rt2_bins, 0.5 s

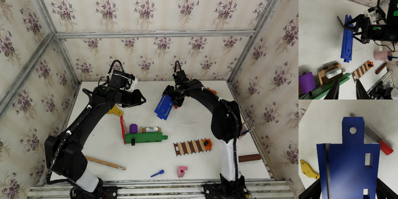R 492 -77 109, 37 35 -86, -40 -77 -49, 84. L 359 84 257, 39 -60 -70, -22 -80 56, 27. Camera -149 59 875, 64 -2 -77, -2 -100 0

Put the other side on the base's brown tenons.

0 129 128 129 129 127 127 64 164 115 102 103 162 100 183
